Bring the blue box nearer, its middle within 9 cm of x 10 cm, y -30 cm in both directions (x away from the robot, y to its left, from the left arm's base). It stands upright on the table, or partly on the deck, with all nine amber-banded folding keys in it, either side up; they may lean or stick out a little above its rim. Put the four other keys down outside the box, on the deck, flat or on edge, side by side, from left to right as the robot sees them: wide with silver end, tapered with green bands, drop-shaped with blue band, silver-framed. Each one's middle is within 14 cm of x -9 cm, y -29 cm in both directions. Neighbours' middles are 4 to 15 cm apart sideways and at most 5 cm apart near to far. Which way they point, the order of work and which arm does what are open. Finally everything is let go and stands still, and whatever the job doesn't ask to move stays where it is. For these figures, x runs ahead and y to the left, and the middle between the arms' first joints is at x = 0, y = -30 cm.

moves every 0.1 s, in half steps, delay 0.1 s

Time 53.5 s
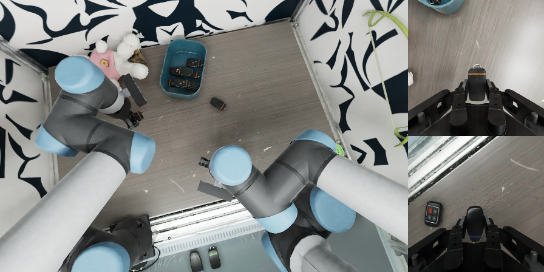C578 R513665253500600500405500530030 L441658302500600500550500414030

R528504334500464498490 L578500631500538500490
R528508334499464498490 L578502633500538500490
R528512334500462498490 L578502631500538500490
R530520335500464500490 L578508631500538500490
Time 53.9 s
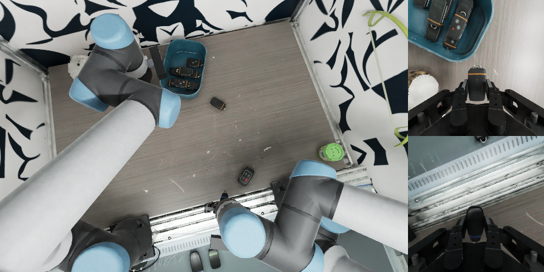C578 R518665223500600500400500507030 L455658326500600500528500404030

R530526335500464500490 L578510631500538500490
R529530347499466498490 L578516631500538500490
R527530356499468498490 L579518629498538501490
R519524400500478498490 L574520624500536502490
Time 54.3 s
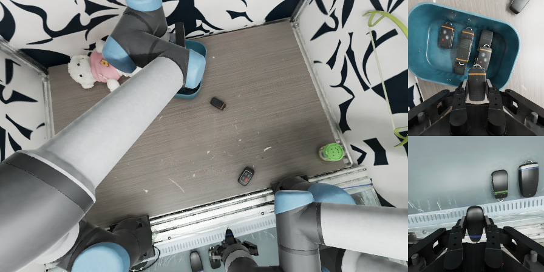C578 R522669194500600500401500485030 L470659350500600500505500400030

R511518435500486500490 L568524614498532500490
R504508474 L549520581500524500490
R503504488 L531516550500516500490
L512510517500506500490
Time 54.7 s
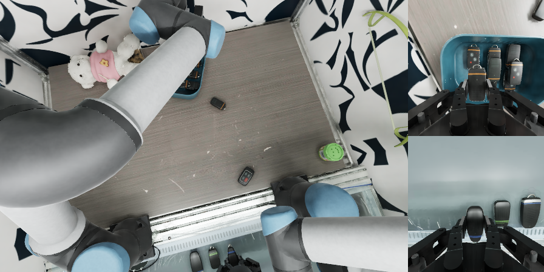C578 R524672183500600500403500476030 L481662369500600500487500401030

L504506507
L502504500
L500504502
L500504502
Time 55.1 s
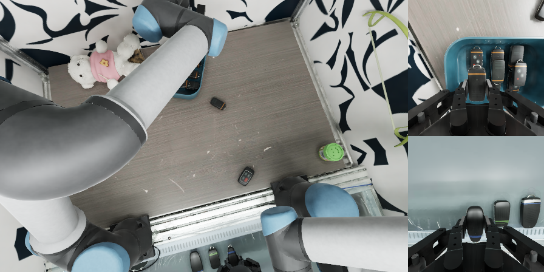C578 R524672183500600500403500476030 L482663371500600500485500401030

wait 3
L502502500500502502490
L504502499500504502490
R500506500 L504518499
R500512500 L504534499500504500490
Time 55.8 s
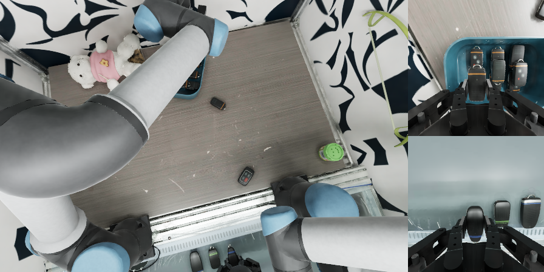C578 R524672183500600500403500476030 L482663371500600500484500401030

R500528500 L504550499
R500540500 L503554497
R502542500 L503550497
R502536500 L503542497
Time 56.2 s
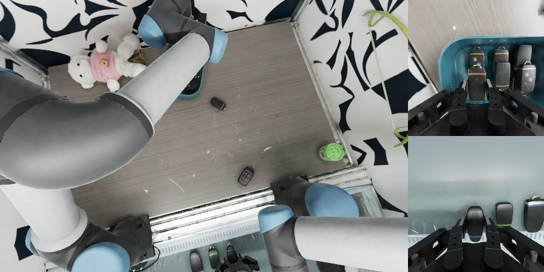C578 R524677183500600500403500476030 L482671371500600500482500402030

R502524500 L502528499
R500516500 L501518496
R500506500 L501508496
L501506496
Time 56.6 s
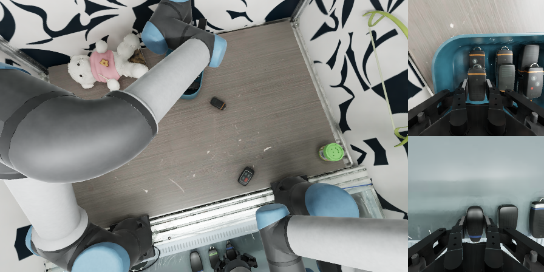C578 R524681183500600500403500476030 L483676371500600500482500402030

R502500500500500500514 L502504499500500500514
R502500500500500500510 L502502499500500500510
R503480507502502499510 L509480488500502500510
R501458513502504499500 L516458475500504500500
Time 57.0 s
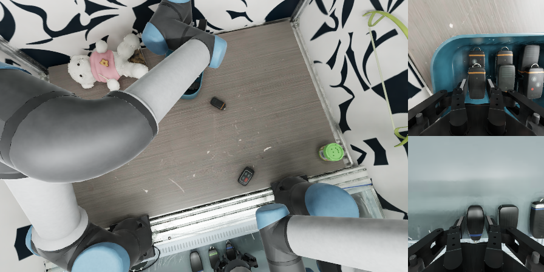C578 R525681183500600500403500476038 L483676371500600500482500402038

R501424549509518498500 L540424442500512500513
R499408582515530497500 L557404415500518500514
R504416622524544495522 L575416388500526500513
R507436637526550494522 L581438379500526498500
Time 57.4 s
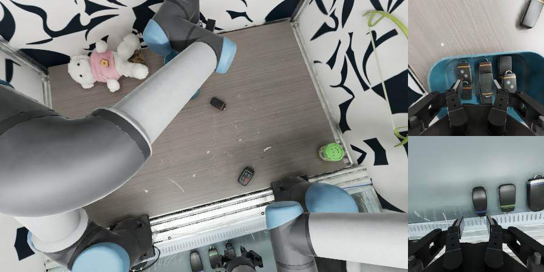C578 R526669193503600506401504489041 L490664359499600499474499403053

R515470647528554492521 L587482374500528498500
R516486643528554492508 L587506374500528498500
R523504639528554492500 L581528383502526500500
R528506634528554492500 L575528390502524500500
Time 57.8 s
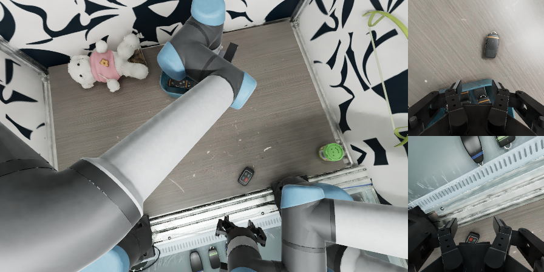C578 R529664218513597521403508523062 L505662337500600499458499409054

R532510620526552494500 L553522424502516499500
R532510610526548494500 L534514450500512498500
R524508575517534496500 L512502482
R515506549511522496500 L506498491
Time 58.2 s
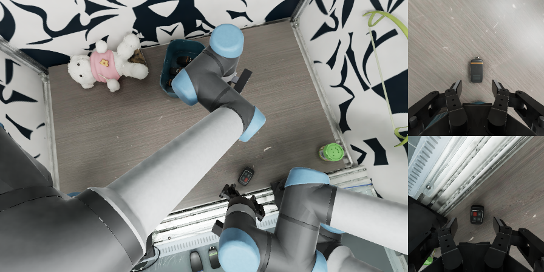C578 R534665239525592531415505553062 L514666324500600500449499414054

R506502518504508499500 L502492500
R504502509 L502494500
L500494500
L502494500
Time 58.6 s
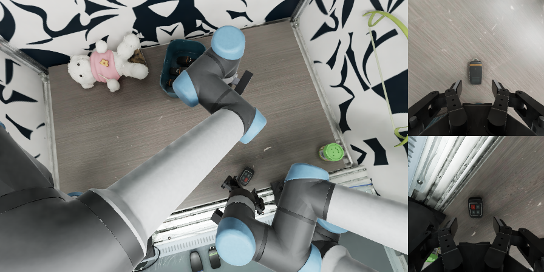C578 R535666243528591532419504558062 L515667323500600499449499414054

L502496500
hold
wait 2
L502518500
L504536501
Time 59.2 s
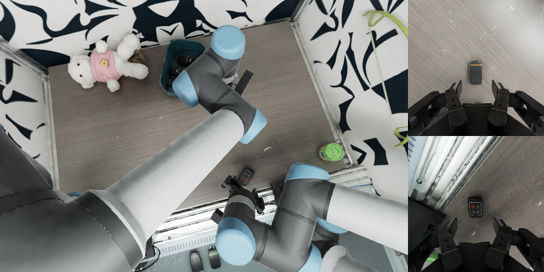C578 R535666244528591532419504558062 L515666323500600500448500414054

L504564499
L504576499
L500576498
L500564498
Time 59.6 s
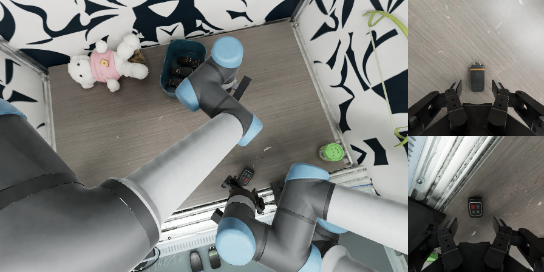C578 R535666244528591532419504558062 L516676324500600500448500414054

L499544498
L497530497
L497516497500500502460
L497510497500500502460
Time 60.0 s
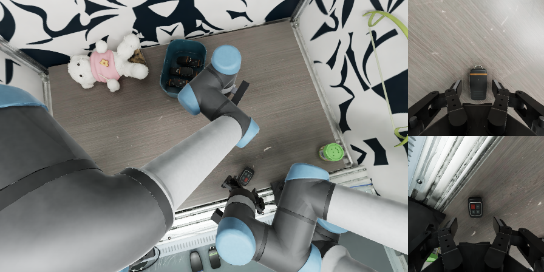C578 R535666244528591532419504558062 L516682324501600500448501414053

L497504497500500502460
L497502497498500501464
L497504497498500501470
L498504500500500500470
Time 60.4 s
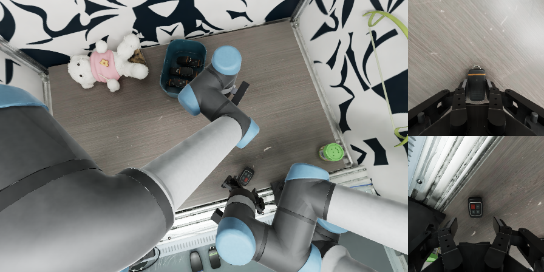C578 R535666244528591532419504558062 L516682323500600500448500414030

L496504499500500500470
L496504499
L496504499
hold
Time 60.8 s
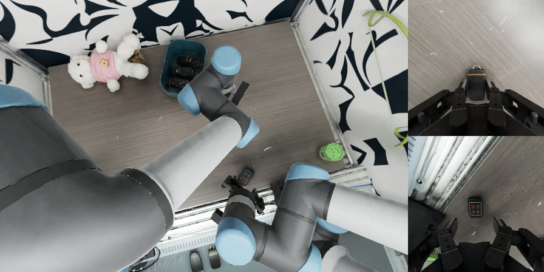C578 R535666244528591532419504558062 L516682323500600500448500414030

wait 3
L496482501
L494460501
L472420514500492500490
L455392526500486500490
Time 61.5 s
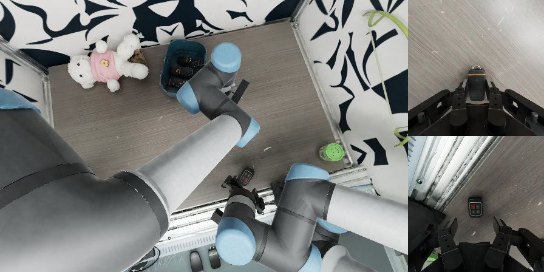C578 R535666244528591532419504558062 L515678323500600499449499414030

L421390547502478500490
L405410556502474500490
L390452565502468499490
L390478565500468498490
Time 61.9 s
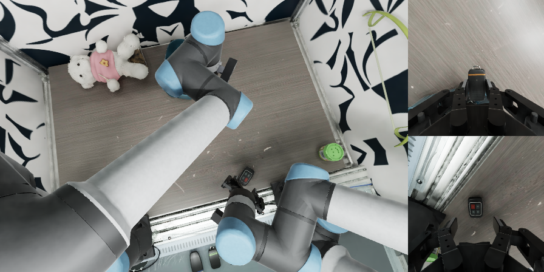C578 R535666244528591532419504558062 L500662331499600499461499408030

L395502562500470498490
L402508557500472498490
L433510542502480499490
L459506527502486500490
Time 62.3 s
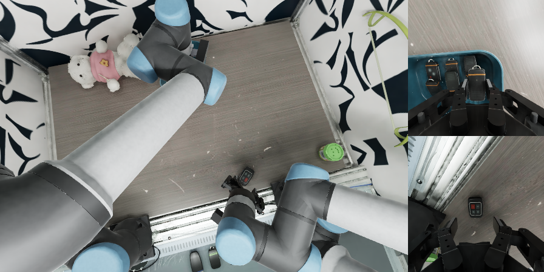C578 R535666244528591532419504558062 L481663341500600499478499402030

L487502513
L494500507
hold
L501496502
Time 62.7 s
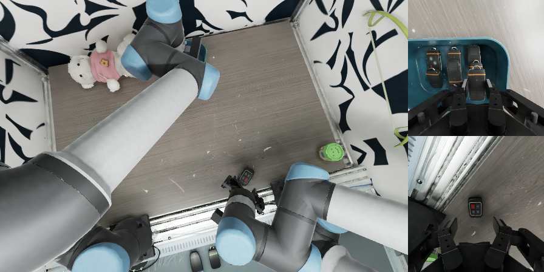C578 R535666244528591532419504558062 L478663344499600500483500402030

L501496502
L501498502
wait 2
R504518507 L501498502
R509538512 L503498503500498500490
R518562521500498498500 L503504503
R523572524 L504508501500496500490
R523568524 L502524500
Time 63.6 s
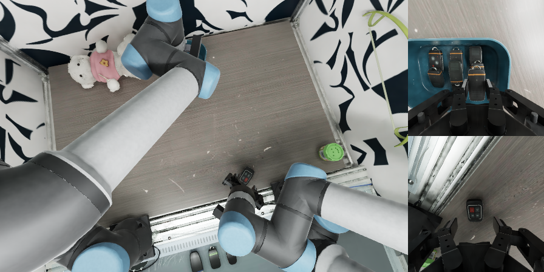C578 R537673246528590533418504558062 L478663344500600500484500401030

R520558521 L502538499
R511536513 L500544498
R508524508 L501540496
R501508502498498500460 L499526496
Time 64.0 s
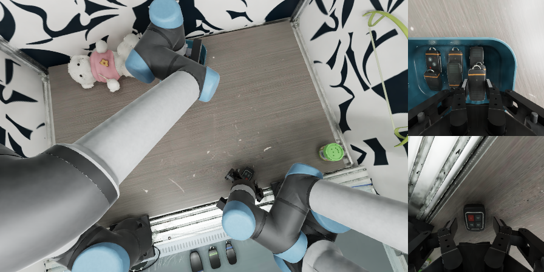C578 R540682250528590533418504558062 L479669345500600500485500401030

R502502500498498500460 L499520496
R500496498500500500460 L500510498
R500494498500500500460 L500508498
R500496500500500500463 L501504496498502500514
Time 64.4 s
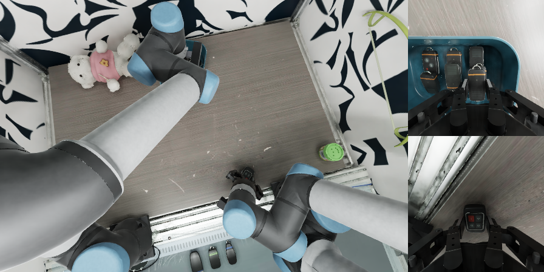C578 R541683250528590533418505557038 L479671345500600500485500401030

R498498500500500500463 L501504496498502500510
R498500500500500500463 L501504496500500500510
hold
hold
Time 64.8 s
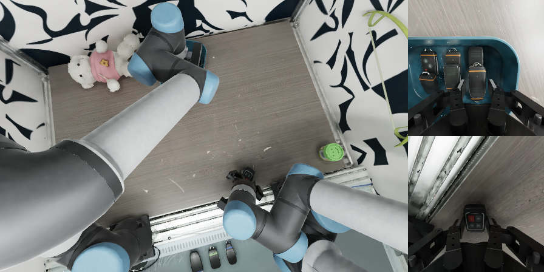C578 R541683250528590533418505557038 L479672344500600500485500401040

hold
hold
R492480490 L504478501500510500500
R485458478 L510458502498518500500
R482428446500488500490 L523430505498544501500
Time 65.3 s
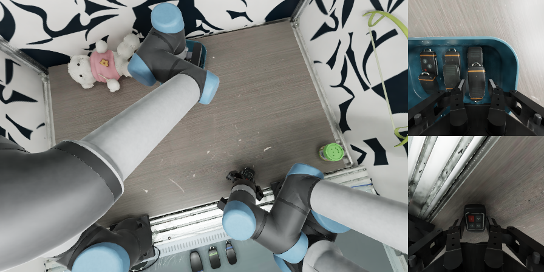C578 R540681249528590532418505557038 L479670344500600500482500402040

R487414425500478500490 L535418510497564503500
R494424392500460500490 L546430515499586506500
R502446377500452500490 L549452518497592505500
R506480360499446498490 L551480520497596505500
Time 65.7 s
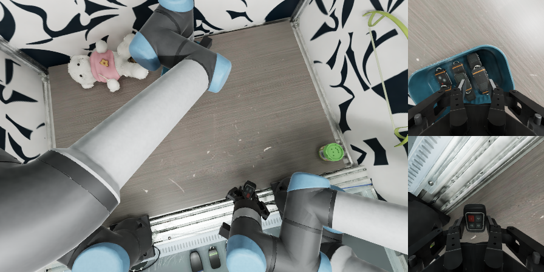C578 R538667234523590536410506543038 L485658346497600498444497418040

R504498357499446498490 L551492520497596505500
R503516353499446496490 L550504524497596505500
R502520349500446498490 L551508526497596505500
R501524354500450498490 L549512528497590505500
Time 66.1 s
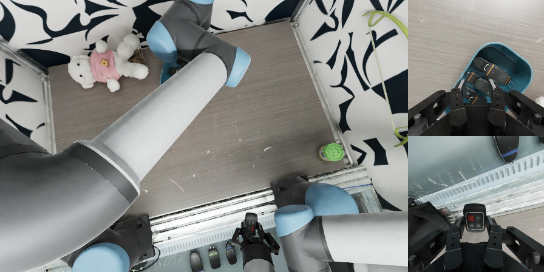C578 R539667208511590542401508509038 L494657350493600499407493465040

R502526361499452498490 L547512525497584505500
R500522402499466498490 L533508518497558503500
R501516434500478498490 L522508511497538503500
R500506473500492500490 L509504504500514502500
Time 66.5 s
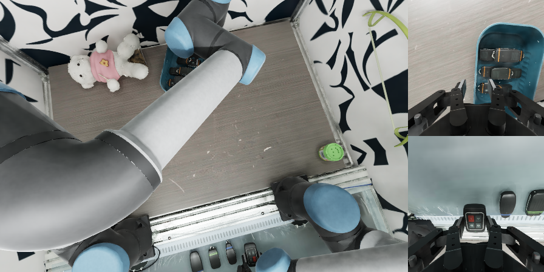C578 R540671186501590543402510483038 L501658354490600501401490511040

R499502487 L505504503500506502500
hold
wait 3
L498518500
L495534497
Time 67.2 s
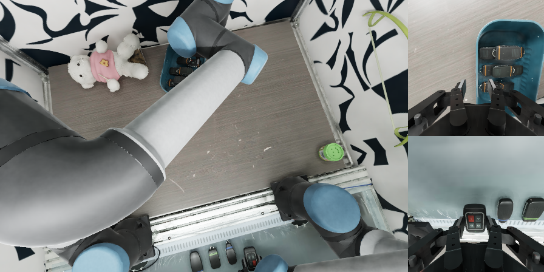C578 R540672183500590543402510480038 L502659354489599501402489515040

L491558496
L488570497
L488568499
L490558500
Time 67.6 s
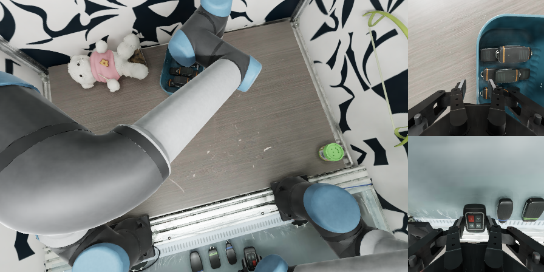C578 R540672183500590543402510480038 L501669354490599502402489515040

L492538500
L494526499
L494510499500500500460
L494506499500500500460
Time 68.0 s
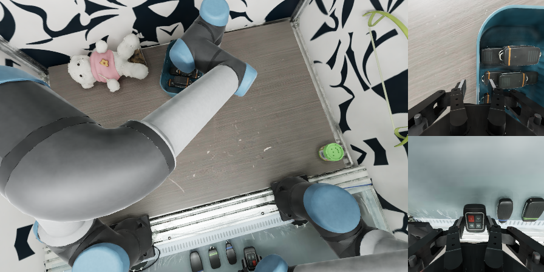C578 R540672183500590543402510480038 L500675354490599502402489515039

L496500499500500500462
L496498499500500500478
L496498499500500500493
L496498499500500500494
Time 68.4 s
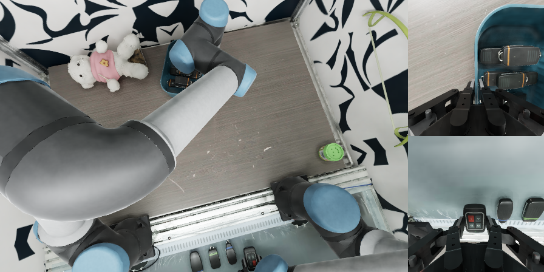C578 R540672183500590543402510480038 L500675354490599502402489515006

L496498499500500500494
L496498499
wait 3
L500492500
L500488500
R500506502 L500476498
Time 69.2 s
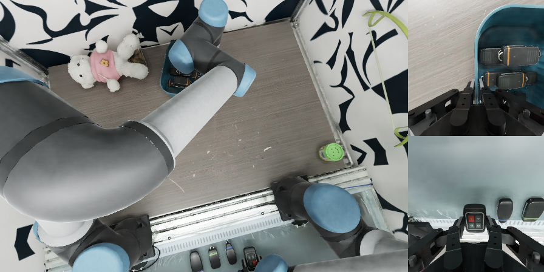C578 R540672183500590543402510480038 L500675354489599501402489516006

R501510504 L503468497
R501526513 L508468475
R502538519 L512474456
R501542523 L520484423
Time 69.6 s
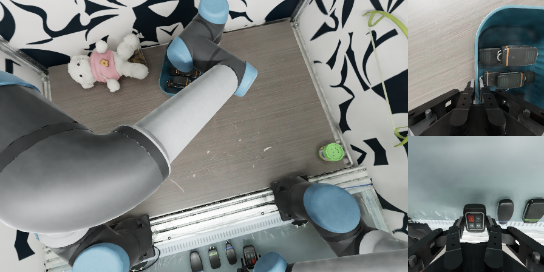C578 R539675184500590543402509480038 L500671351489599501402489515006

R502536519 L524490405
R503522513 L527494385
R504516509 L528494379
R505506505 L529494373
